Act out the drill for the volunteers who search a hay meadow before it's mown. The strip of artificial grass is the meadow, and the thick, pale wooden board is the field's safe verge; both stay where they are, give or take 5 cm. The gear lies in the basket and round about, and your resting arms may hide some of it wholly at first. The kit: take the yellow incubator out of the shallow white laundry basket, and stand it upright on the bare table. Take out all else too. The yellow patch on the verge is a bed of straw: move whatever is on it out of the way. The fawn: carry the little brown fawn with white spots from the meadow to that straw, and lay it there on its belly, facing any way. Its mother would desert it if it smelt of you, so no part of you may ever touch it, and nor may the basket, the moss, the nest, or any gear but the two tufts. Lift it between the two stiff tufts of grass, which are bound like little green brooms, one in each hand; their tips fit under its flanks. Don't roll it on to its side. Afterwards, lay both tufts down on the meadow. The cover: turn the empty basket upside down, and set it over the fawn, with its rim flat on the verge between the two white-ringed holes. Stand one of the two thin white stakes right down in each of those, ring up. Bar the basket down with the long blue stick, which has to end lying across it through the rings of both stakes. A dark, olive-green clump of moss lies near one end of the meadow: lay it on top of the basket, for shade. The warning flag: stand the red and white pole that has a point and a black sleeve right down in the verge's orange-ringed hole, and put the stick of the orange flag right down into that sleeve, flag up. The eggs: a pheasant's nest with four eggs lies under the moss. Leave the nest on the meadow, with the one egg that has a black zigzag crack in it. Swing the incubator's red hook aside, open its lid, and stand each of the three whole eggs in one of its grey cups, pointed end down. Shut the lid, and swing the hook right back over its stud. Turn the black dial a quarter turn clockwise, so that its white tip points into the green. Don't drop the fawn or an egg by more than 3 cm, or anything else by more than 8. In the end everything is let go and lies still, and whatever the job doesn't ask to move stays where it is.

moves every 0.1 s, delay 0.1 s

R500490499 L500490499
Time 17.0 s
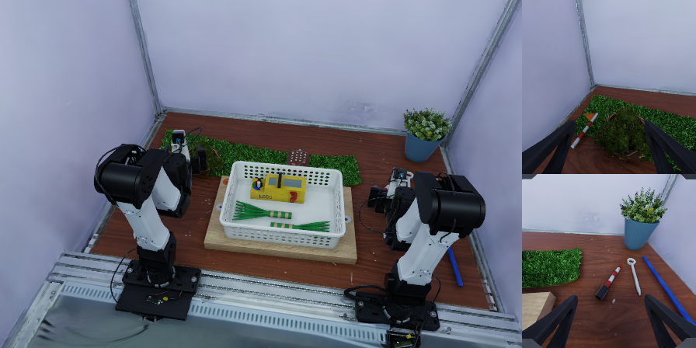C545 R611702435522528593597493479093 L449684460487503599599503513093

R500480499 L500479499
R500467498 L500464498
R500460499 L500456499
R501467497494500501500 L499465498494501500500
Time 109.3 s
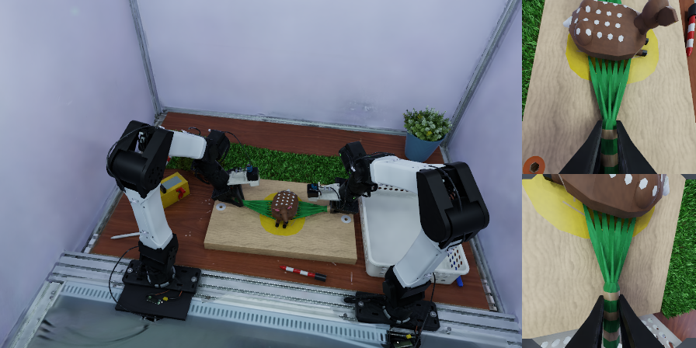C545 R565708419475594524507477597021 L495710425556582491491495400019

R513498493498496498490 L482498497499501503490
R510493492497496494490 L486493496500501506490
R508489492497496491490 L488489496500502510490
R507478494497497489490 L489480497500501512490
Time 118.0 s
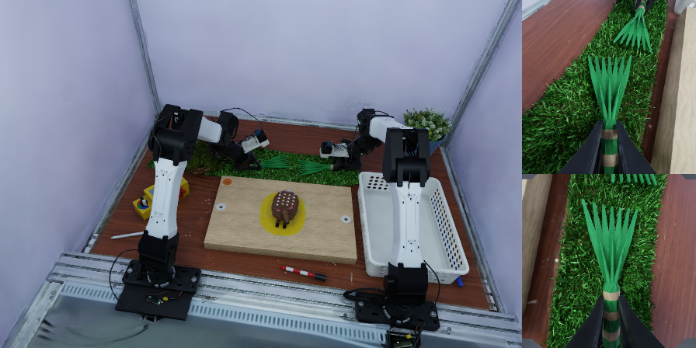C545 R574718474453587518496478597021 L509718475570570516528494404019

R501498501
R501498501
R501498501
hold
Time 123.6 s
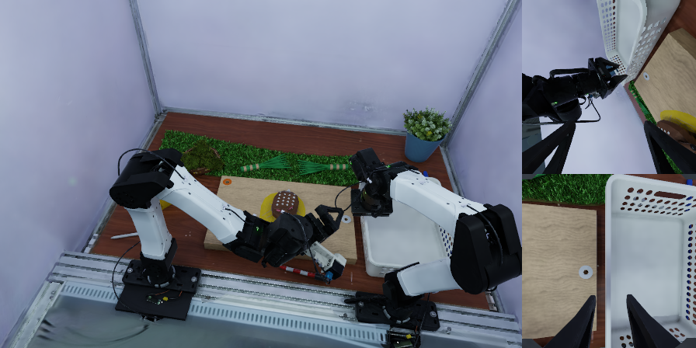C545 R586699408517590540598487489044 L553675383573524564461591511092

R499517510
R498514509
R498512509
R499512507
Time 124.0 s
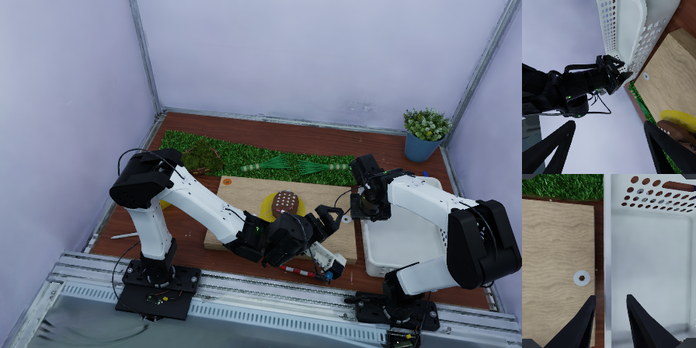C545 R586703410516590541599487489044 L553675383573524564461591511092

R499512506
R499509505
R499509504
R499510504
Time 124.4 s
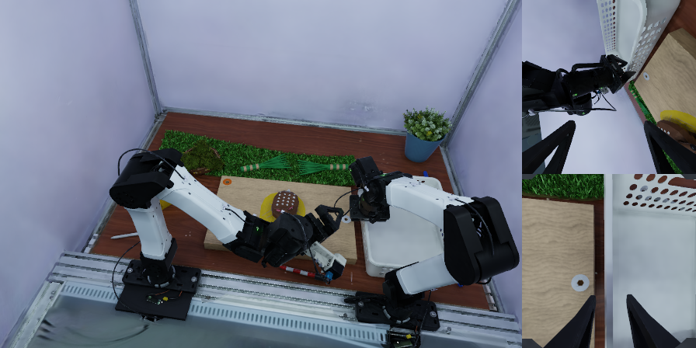C545 R587706411516589542599488488044 L553675383573524564460591511092

R499510503
R499508502
R499505502
R499504502
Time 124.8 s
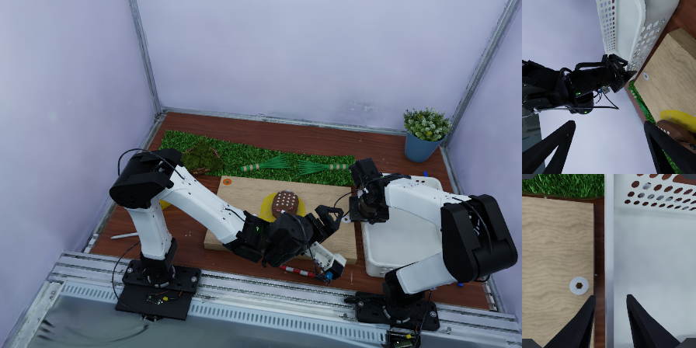C545 R587707412516589542599488489044 L553676383573524564460591511092

R499504501
R499504500
R499504500
R500503500
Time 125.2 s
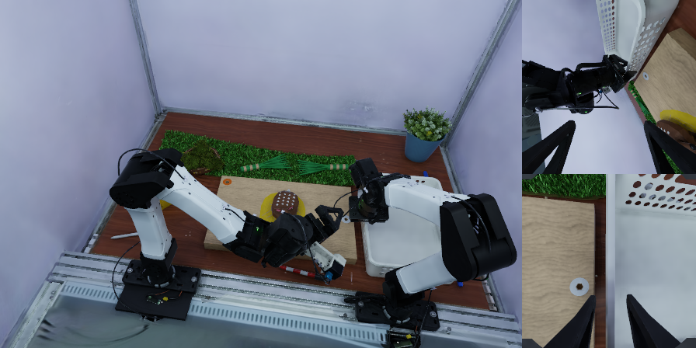C545 R586708412515590541599488490044 L553676383573524564460591511092

hold
hold
hold
hold
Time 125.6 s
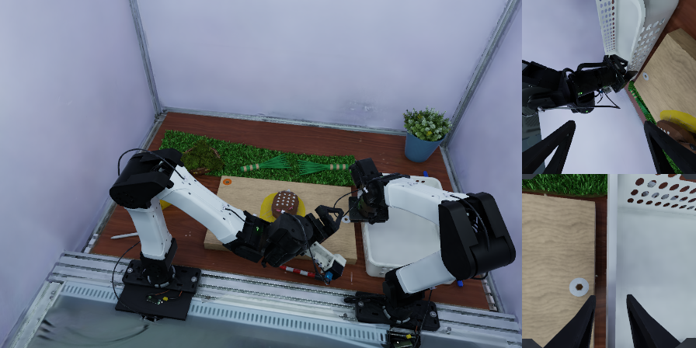C545 R586708412515590541599488490044 L553676383573524564460591511092

R500500500500501500460
R500500500500501500460
R500500500500501500477
R500500500500501500494
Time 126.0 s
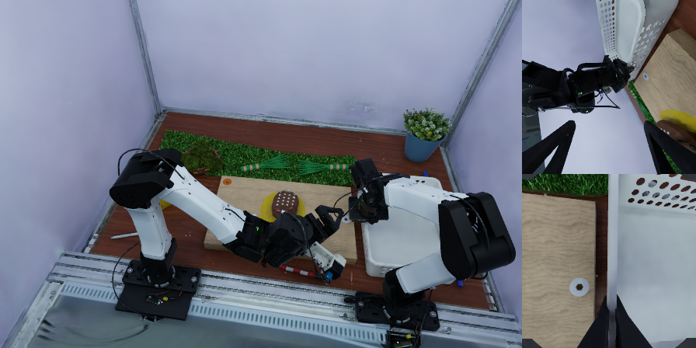C545 R586708412515590541599488490007 L553676383573524563460591511092

R500500500500501499494
R500500500500501499494
R500491504
R500483508
R499472514
R498462518
R499455522
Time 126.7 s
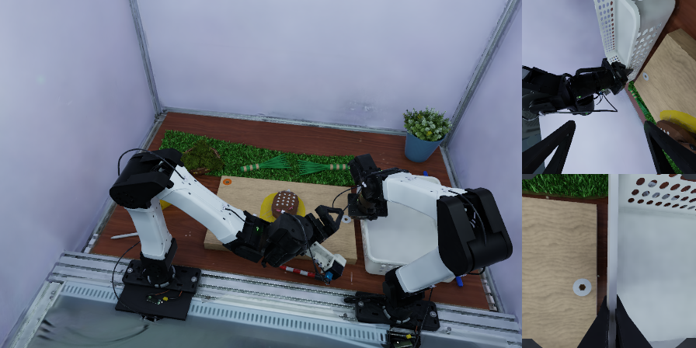C545 R585704414514591539599489490007 L553676383573524563460591511092

R500453521
R498455523502503501494
R494457526502506504494
R485457534502512511494
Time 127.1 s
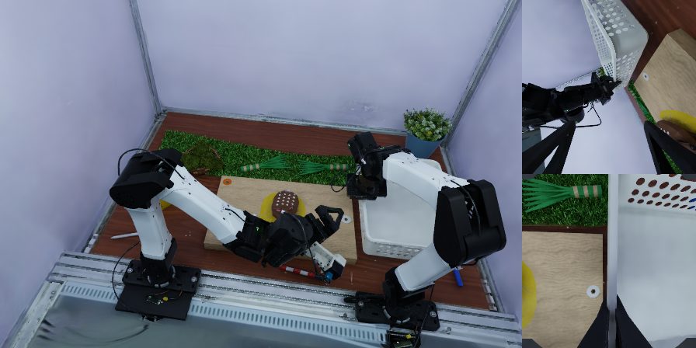C545 R583692423513591540599492487007 L553676383573524563460591511092

R479456540503517516494
R474455543503521520494
R473456543503523521494
R474458539502524521494
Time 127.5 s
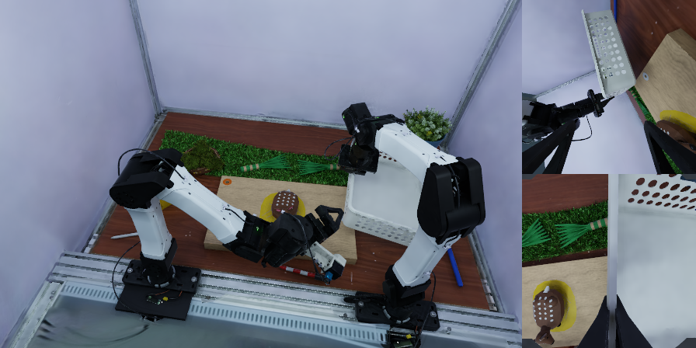C545 R574680438504591541595509470007 L553676383573524563460591511092

R476460536501523521494
R482468525500518517494
R488475515499514512494
R496484504499509507494
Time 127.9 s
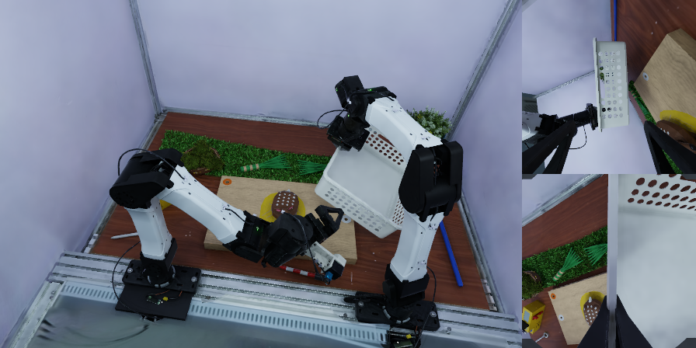C545 R567672449495591542584526453007 L553676383573524563460591511092

R500488499499505504494
R502490497500503502494
R502489499
R502488501
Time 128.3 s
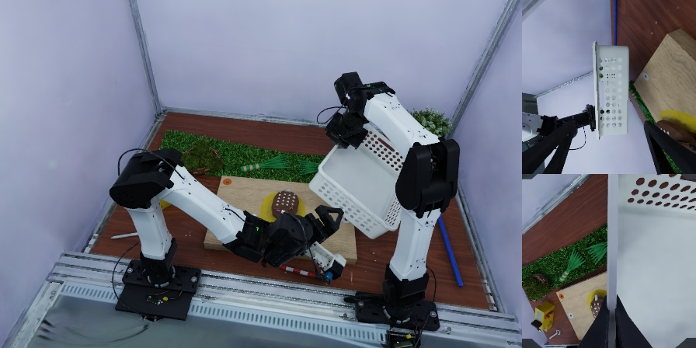C545 R567672448495592539581527448007 L553676383573524563460591511092

R502488502503500500494
R501489503503500500494
R501492502
R501495500
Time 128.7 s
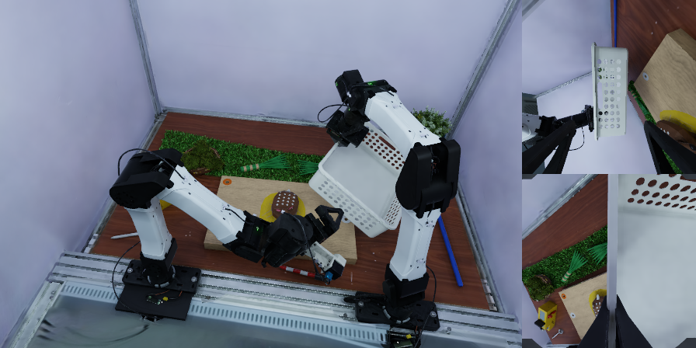C545 R567669449494591541581528448007 L553676383573524563460591511092

R501498500
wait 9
L505500504
L509500507
L514500510
L518496513501500498500
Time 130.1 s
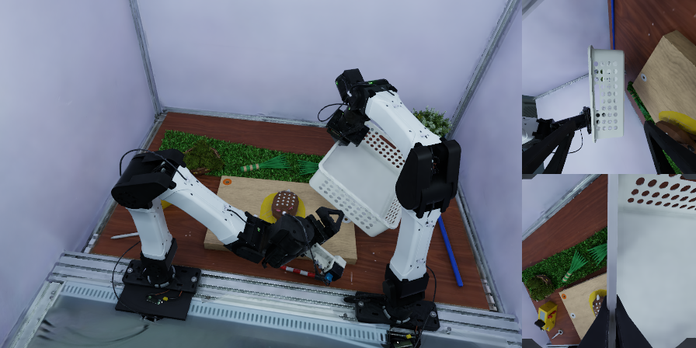C545 R567669449495591541581528449007 L554679384573527563457590511092

L522489514501500496500
L523486514501501494500
L524484513501502494500
L523485513501502495500
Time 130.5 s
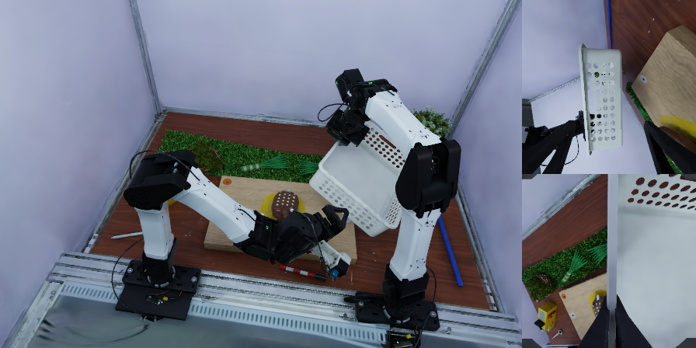C545 R567669449495591541581528449007 L558680388572527564457590511092

L523485512501502495500
L522486511501502495500
L519487510502502496500
L517488509502501496500
